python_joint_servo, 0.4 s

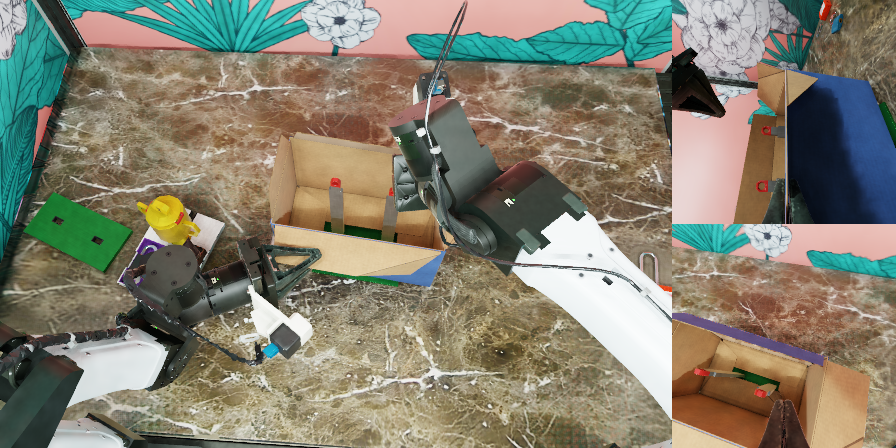R joints 41 93 88 -46 21 24, 365 -68 258, 68 13 -72, 16 -99 -2, 0. L joints -24 86 16 62 39 86, 271 69 159, 45 -89 -10, -18 2 -98, 3. Camera -3 3 873, 41 5 -91, 6 -100 -2
right.servo_j([0.717, 1.622, 1.543, -0.799, 0.360, 0.424])
right.gripper.move(0.000)
left.servo_j([-0.415, 1.495, 0.275, 1.089, 0.686, 1.506])
left.gripper.move(0.003)

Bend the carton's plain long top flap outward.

right.servo_j([0.639, 1.781, 1.520, -0.684, 0.251, 0.364])
left.servo_j([-0.412, 1.496, 0.273, 1.109, 0.700, 1.495])
left.gripper.move(0.000)
